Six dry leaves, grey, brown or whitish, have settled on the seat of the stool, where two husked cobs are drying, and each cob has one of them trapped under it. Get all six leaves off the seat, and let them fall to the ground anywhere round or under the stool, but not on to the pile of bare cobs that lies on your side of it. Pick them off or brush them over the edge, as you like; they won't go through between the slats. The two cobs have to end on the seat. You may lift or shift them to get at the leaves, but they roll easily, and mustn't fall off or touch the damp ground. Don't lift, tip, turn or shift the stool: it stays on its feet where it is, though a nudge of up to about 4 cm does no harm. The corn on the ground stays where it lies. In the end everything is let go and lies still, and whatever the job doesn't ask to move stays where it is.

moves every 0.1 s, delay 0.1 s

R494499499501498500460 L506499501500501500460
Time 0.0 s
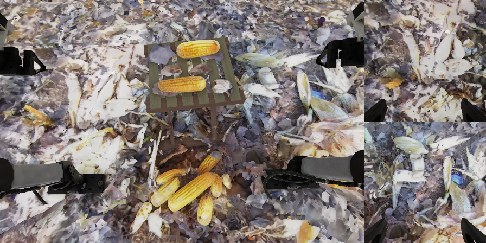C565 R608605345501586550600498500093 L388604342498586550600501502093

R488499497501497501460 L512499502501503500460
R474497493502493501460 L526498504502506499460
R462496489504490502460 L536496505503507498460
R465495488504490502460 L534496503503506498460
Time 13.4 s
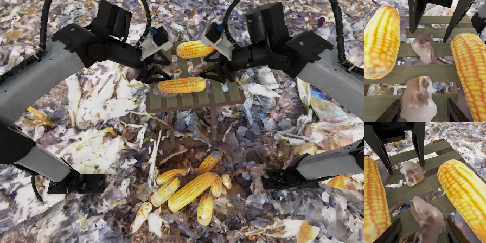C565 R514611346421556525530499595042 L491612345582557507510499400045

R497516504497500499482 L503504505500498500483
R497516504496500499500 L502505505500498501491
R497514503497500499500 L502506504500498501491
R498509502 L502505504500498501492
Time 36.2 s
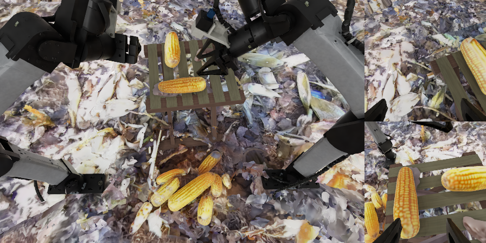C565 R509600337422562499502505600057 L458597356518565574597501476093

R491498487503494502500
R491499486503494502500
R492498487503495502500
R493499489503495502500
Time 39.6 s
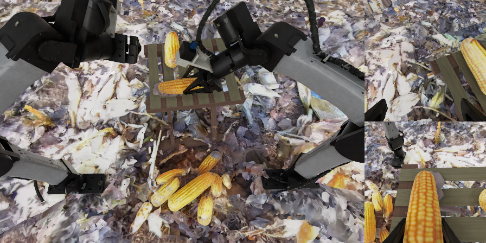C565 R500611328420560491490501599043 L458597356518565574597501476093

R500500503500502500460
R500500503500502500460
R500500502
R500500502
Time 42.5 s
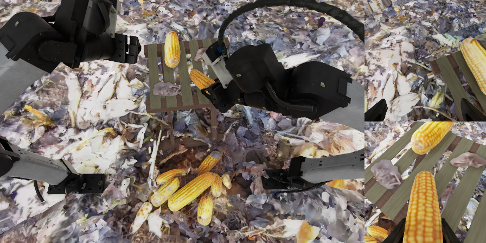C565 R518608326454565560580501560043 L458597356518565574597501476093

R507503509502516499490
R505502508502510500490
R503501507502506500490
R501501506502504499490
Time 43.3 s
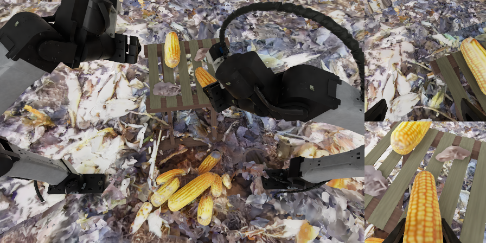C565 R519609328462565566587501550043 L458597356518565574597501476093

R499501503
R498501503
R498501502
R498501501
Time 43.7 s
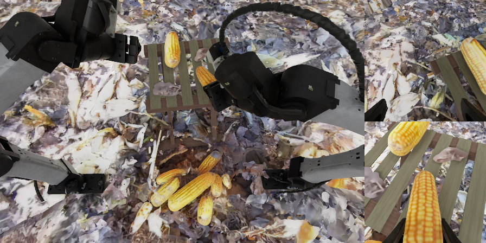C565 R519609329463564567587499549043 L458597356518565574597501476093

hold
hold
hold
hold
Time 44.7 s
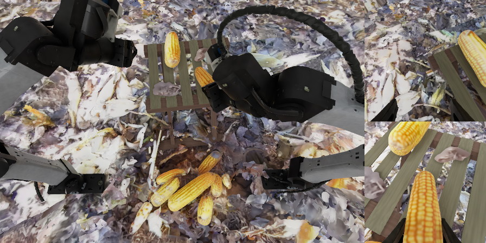C565 R519611329463564567587499549043 L459599353524567571594501467067

R499503500500500500514 L525498483503530496500
R500501500500500500514 L527498483503531496500
R500500500500500500513 L529499483503532496500
L529500481503533496500
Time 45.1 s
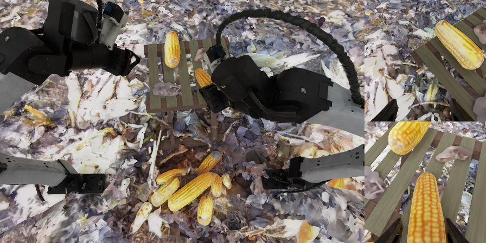C565 R518611329463564567587500549055 L463600348542566562583500444067

R502498499 L528500480503533495500
R503495499 L528498479504534495500
R504485498 L528498478504534494500
R506477496 L528497477504534494500
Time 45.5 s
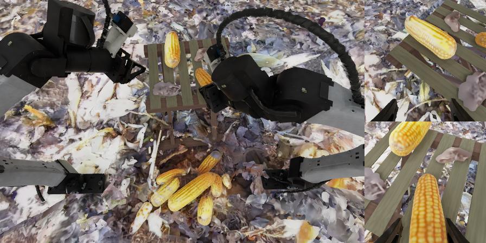C565 R518609329462563568587500549055 L469603343559565548564498424067

R506475498499495499460 L527498476504534494500
R506479500499490498460 L527498476503534494500
R502489509499483497462 L526501476503534495500
R498493516499477498483 L526504477502534495500
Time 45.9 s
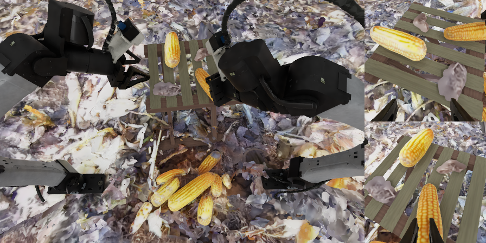C565 R518602330458562566584500554004 L475603337573561531540499408067

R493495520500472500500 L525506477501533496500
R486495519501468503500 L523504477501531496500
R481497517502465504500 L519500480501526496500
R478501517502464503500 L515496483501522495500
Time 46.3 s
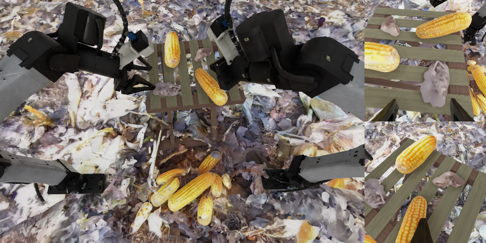C565 R519600340445561557572501569000 L480606332579561511515499401067

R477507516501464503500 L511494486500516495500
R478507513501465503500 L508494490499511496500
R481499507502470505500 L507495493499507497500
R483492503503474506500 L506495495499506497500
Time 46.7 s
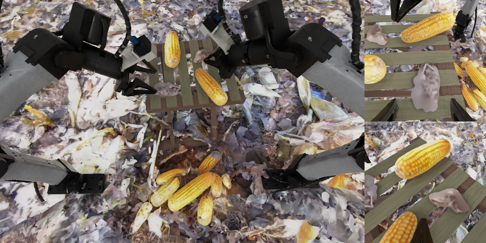C565 R515606348433563540552501585000 L482606330581559505506500400067

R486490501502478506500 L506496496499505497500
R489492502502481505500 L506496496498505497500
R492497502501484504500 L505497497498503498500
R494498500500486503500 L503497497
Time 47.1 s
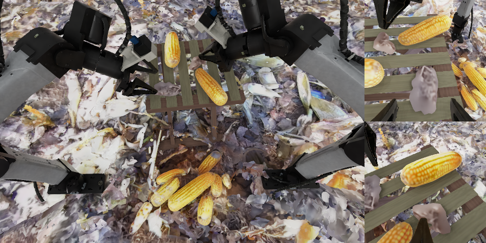C565 R512605351426560530538500593000 L483605330582558502503499400067

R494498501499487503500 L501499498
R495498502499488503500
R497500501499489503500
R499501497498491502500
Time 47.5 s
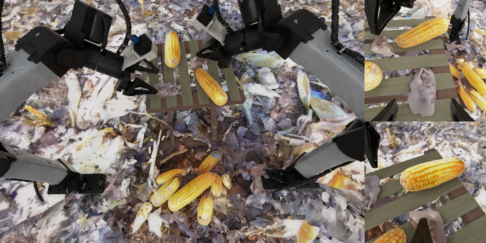C565 R510606353423558525530499595000 L483605329582557500502498400067

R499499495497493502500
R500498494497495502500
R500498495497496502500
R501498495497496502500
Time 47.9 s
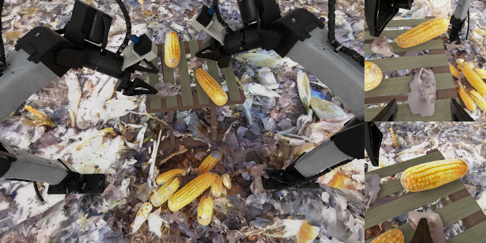C565 R510606353422558523527499596000 L483605329582557500502498400067

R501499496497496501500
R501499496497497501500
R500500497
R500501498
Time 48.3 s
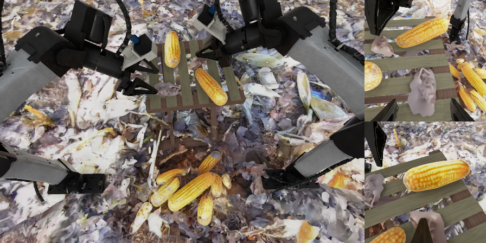C565 R510605352420557520525501597000 L483605329582557500502498400067

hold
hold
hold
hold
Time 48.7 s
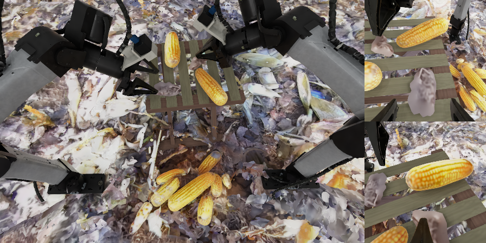C565 R510605352420557518524502597000 L483605329582557500502498400067

hold
R501500499501498500500 L502502500
R503501497501496499500 L503505500
R506504493500491498500 L507510501
R508506489500487498500 L510516501
R509511487499485497500 L513521501
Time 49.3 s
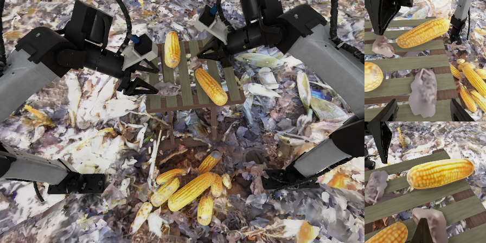C565 R511605351420558515518501598000 L484606329582557501502499400067

R509516485499484497500 L513522502
R505518486499487498500 L512517503
R503518488499491499500 L510515504
R501517491499494499500 L508513503
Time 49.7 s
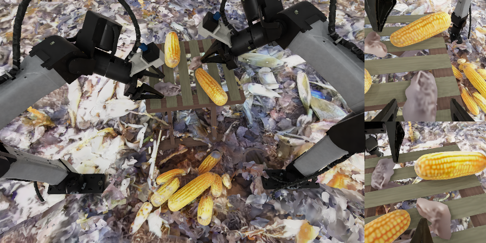C565 R513609349420559505507501600000 L487611329582557500501499400067

R501516493498497500500 L506512503
R500510496 L505511502
R500508497 L504509502
R497502498 L503509502499500501470
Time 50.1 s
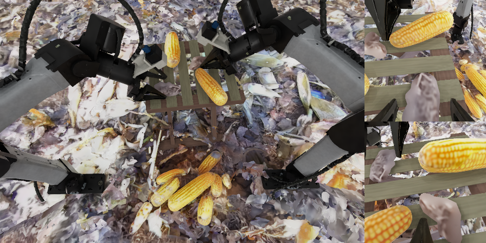C565 R513614348420560502505503600000 L488611329582557501502499400067

R494501499 L502509501499500501470
R490501501 L502508501499500501484
R486503503 L501508500
R484503507 L501508500
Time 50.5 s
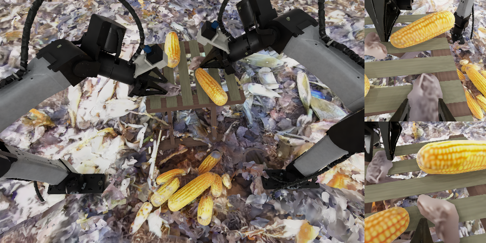C565 R512614349420560503505501600000 L489612330582557501502500400037

R482503509 L501507499
R485503513 L500505499
R488503517499502499500 L498503499
R492504521499503499500 L495498499
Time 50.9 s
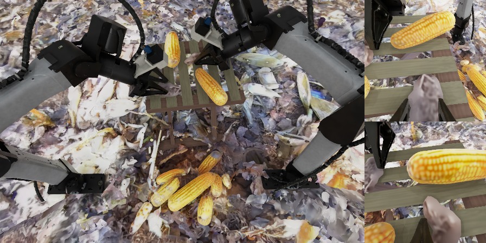C565 R508614354419558503504501600000 L489612330583556502502500400037

R496504523499503498500 L491493499
R499504525498504498500 L480487500499497501500
R500505526498504498500 L469481499499494501500
R502506525498505498500 L457479500500491500500
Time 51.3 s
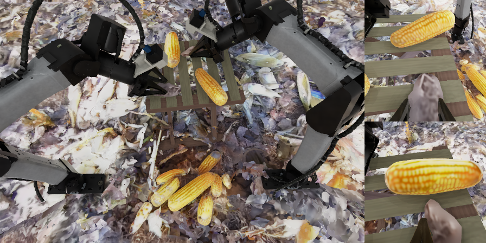C565 R505613362419558505506500600000 L487612330582558502504498400037

R501506522498504498500 L450477500501489500500
R501505516498504498500 L457479497502491499500
R501505518498505498500 L462485496501492500500
R501505521497506499500 L465490496501493500500
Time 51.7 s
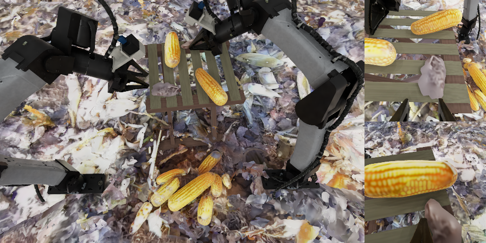C565 R505613369419558507508499600000 L473606332581557512516498401037

R501505527497508499500 L473492496501495500540
R501506529497509499500 L481491495502498499540
R501506528497510498500 L490490494502499499526
R501504527496511498500 L493491495502499499505
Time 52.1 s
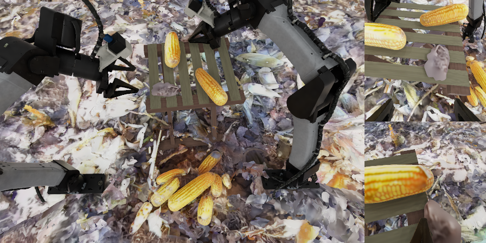C565 R504613377419557513514499599000 L467607333579559516522497402078

R501498525496514499500 L492487499502495500515
R503494523496517500500 L491484503501490501513
R509484517497519501500 L488479509501483503507
R514473515498519502500 L486473513501478503500
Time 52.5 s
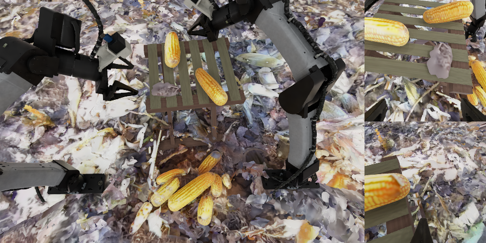C565 R504611384421557521526501597000 L466607334576561520528496404093

R525467510500516503540 L486470515502477503500
R536462505501513503540 L486473514501477503500
R539470500500509501540 L486478512501479503500
R542475494499506500540 L488482510500483503500
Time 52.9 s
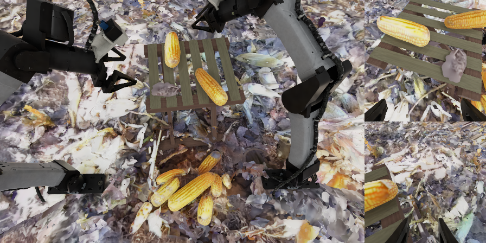C565 R513604388423555531538502592046 L463601338568564535547498412093

R543478489499503499540 L490486509500485502500
R545479485500501499528 L491487509500487502500
R533482485501499499512 L492488505501491501500
R533486483 L493487504502494500500
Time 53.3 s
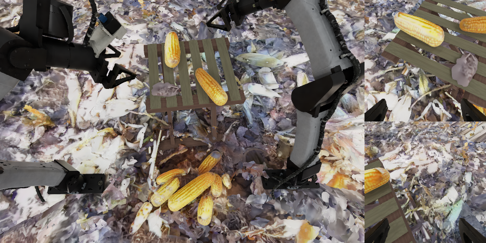C565 R527599389425556535543502590092 L462600341561567542557499418093

R532491483500497499500 L495487502502496499500
R533494483499497498500 L496486501503497499500
R532492485 L497486501503497498500
R526493485 L497486500503498498500
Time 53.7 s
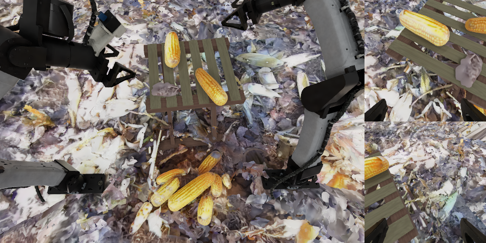C565 R538600388426558534543503590092 L461600341560568543559499420093

R519490484500497499500 L498488499503499498500
R514490484 L498490499
R511491485 L498494498
R510496488 L498496498
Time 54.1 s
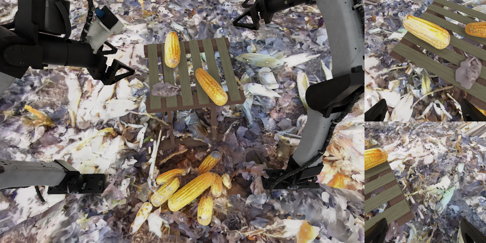C565 R543599387426559533542502591092 L461598342560566545560499420093

R509496488 L498497498
R508496488 L499498499
R508494488
R507493488500499500500
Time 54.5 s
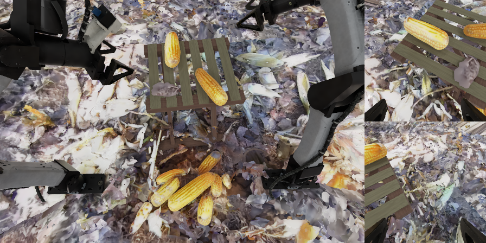C565 R546600386427560532542503591092 L460597341561565545560500420093

R505492488
R502492488
R501491489
R500490490
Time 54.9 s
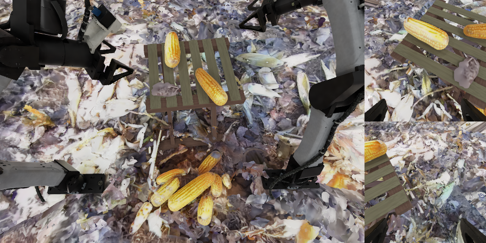C565 R548600386427560532542503591092 L460597341561565545560500420093

R500490490
R500490490
R500490491
R500493493
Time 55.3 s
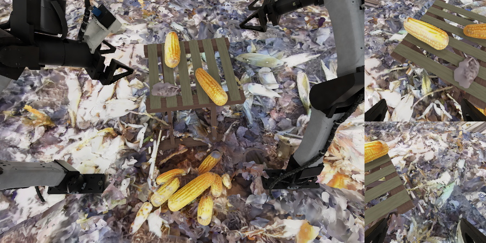C565 R548598384427560532542502591092 L460597341561565545560500420093

R500500497
R499505501
R500507502
R500505502
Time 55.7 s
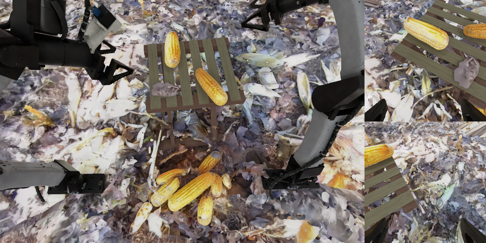C565 R548596383426559532541502591092 L460597341561565545560500420093

R500505503
R500503502
R500502502
R500502502
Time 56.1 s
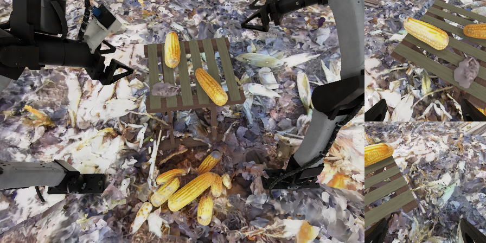C565 R548597383426559532541502591092 L460597341561565545560500420093

R500502502
R500502502
R500502502
R500502502 L505501499500498501460
R500502502 L510502497500496501460
R500502502 L523505493499490500460
R500502502 L532508491499485500460
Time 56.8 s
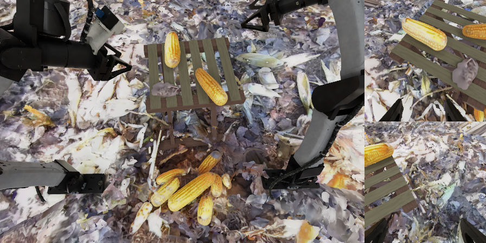C565 R548597383426559532541502591092 L464597339559566546561501421045

R500502502 L526506495500484500460
R500502502 L525506499500480499475
R500502501 L525506502501477499493
L531507500501475499500
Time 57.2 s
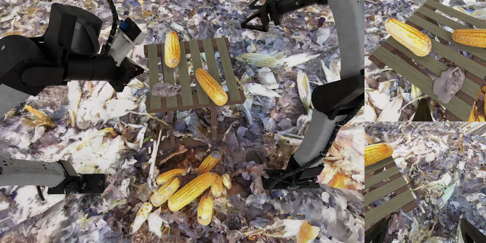C565 R548598383426559532541502591092 L475600334554567552569500428000

L535506496501475499500
L533501499502473498500
L531496499503473497500
L527500498503473497500
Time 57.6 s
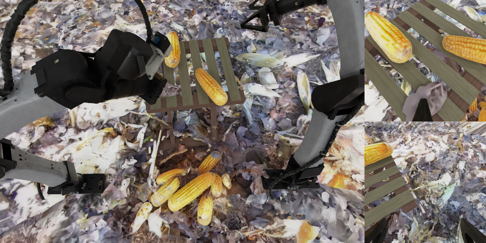C565 R548598383426559532541502591092 L491605330543568560580501440000

L525507496503474499500
L513507499502478500500
L505509501502482500500
L498510503502486500500
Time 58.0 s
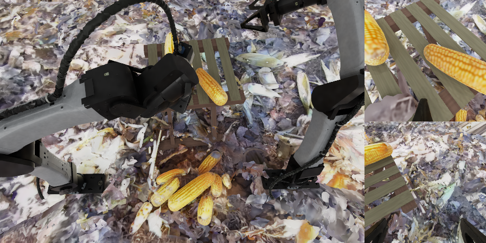C565 R548598383426559532541502591092 L501609327533567566589500455000

L495508504503489500500
L495511504503493501500
L495512503502495502500
L496510502502497502500
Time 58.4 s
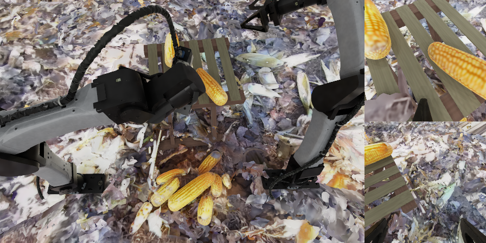C565 R548598383426559532541502591092 L501613328529567569592501461000

L496501503502497501500
L495501502502497501500
L490502502501498502500
L485502503501498502500
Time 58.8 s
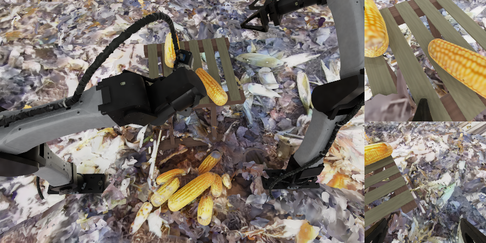C565 R548598383426559532541503591092 L501613328529565570593499462000

L476502505501498502500
L469502505501499504500
L461502506500499505500
L458503508500499506500
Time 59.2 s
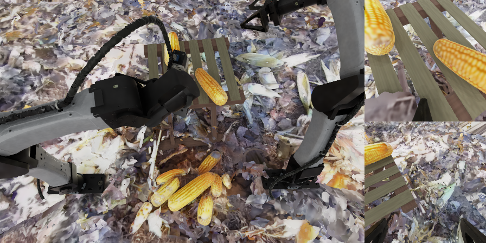C565 R548598383426559532541503591092 L496613329530564571593497463000

L459503507500500505500
L460503507500500505500
L461503506499501505500
L462502506499501505500
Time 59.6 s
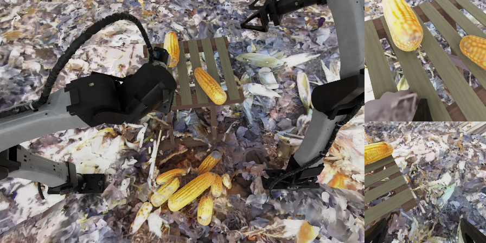C565 R548598383426559532541503591092 L486613331529564571593497464000

L463502505499501505500
L463503505499501505500
L465499504500501505500
L466497503500501505500
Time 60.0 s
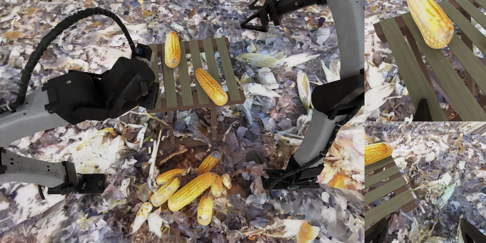C565 R548598383426560532541502591092 L476613334529564571594498465000

L470487503500502504500
L473478503499502504500
L473468508499502503540
L473457512500502502540
